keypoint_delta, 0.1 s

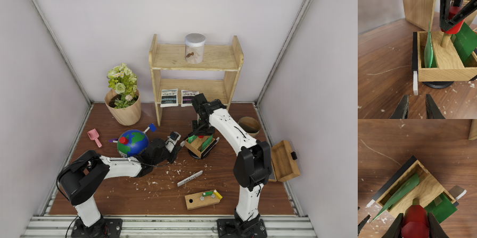R 110 730 511, -1 97 24, 100 1 3, 30. L -7 786 470, 63 45 64, 71 1 -70, 25. Camera 883, 0 77 64, 100 0 0

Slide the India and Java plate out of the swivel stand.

R500500500516500500484500500 L501501500502499498495499504
